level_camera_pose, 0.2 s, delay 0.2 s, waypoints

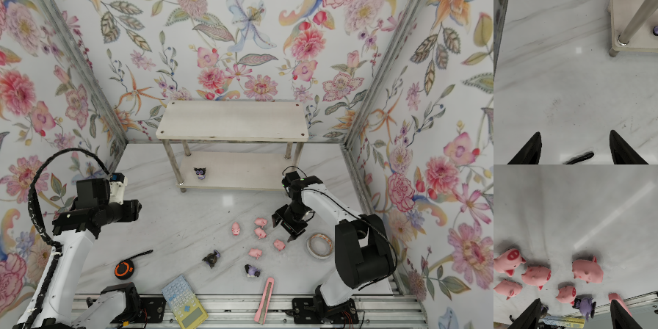R 129 802 355, -27 95 -16, 64 5 -76, 66. L -391 696 395, 0 79 62, 100 -1 1, 66. Camera 876, 0 77 64, 100 0 0
R532701339473595484564505424066 L402674349500579562600499501066

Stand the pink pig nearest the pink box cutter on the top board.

R532701334472593476565500424067 L402674349500578562600499501066
